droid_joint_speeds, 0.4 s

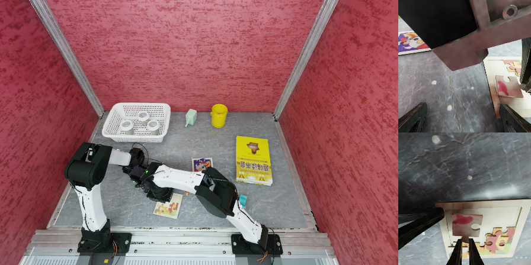R joints 67 128 104 -67 0 79, 168 89 32, -1 -2 -100, -22 -98 2, 7. L joints -10 117 54 -31 67 95, 259 104 15, -19 -90 -40, -98 21 1, 93. Camera -118 -66 866, 63 0 -78, 1 -100 1

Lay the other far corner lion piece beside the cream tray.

[-0.02, -0.12, -0.22, 0.10, 0.00, -0.02, 0.99, 0.01, 0.00, 0.01, -0.02, 0.00, 0.02, 0.00]
